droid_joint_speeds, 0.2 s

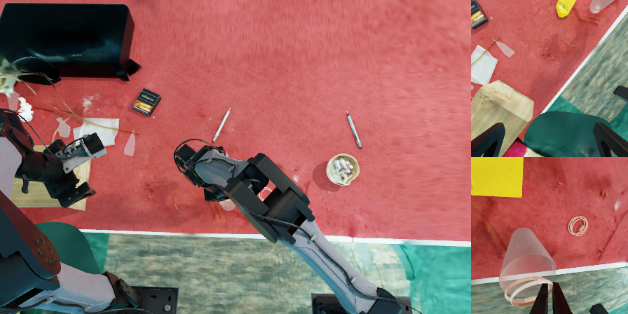R joints 49 158 108 -52 14 40, 302 41 137, 5 -31 -95, 17 -93 31, 6. L joints 34 100 64 -53 17 87, 271 384 348, 16 -22 -96, -80 -60 1, 91. Camera 50 21 1105, 35 1 -94, 4 -100 0

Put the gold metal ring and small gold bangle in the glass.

[0.01, 0.12, 0.06, 0.06, -0.01, 0.00, 0.99, 0.00, 0.00, 0.00, 0.00, 0.00, 0.00, 0.00]
